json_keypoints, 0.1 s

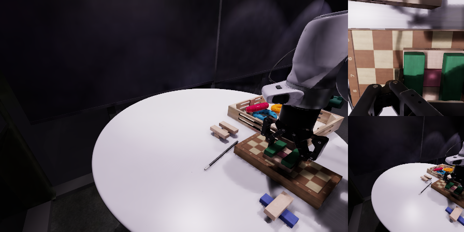R 438 132 41, -1 0 -100, -99 -10 1, 74. Camera 257 557 387, 78 -38 -49, -46 -89 -4
{"arm": {"points": [439.2, 132.3, 160.8, 484.8, 136.4, 40.4, 391.6, 127.0, 41.2]}}

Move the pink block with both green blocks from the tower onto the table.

{"arm": {"points": [438.1, 134.3, 190.6, 471.6, 137.3, 70.4, 403.3, 130.5, 70.7]}}
